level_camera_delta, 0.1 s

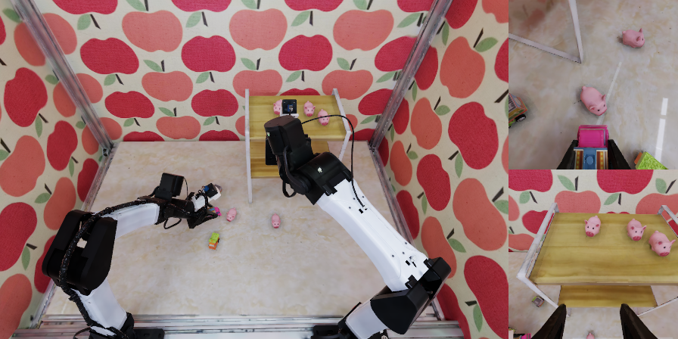R 76 504 504, 0 45 89, 100 -1 0, 52. L -140 820 477, 69 66 29, 40 -1 -92, 28. Camera 890, 0 78 63, 100 0 0

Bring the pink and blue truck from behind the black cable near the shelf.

R500500500500500500501 L537487475501533495495
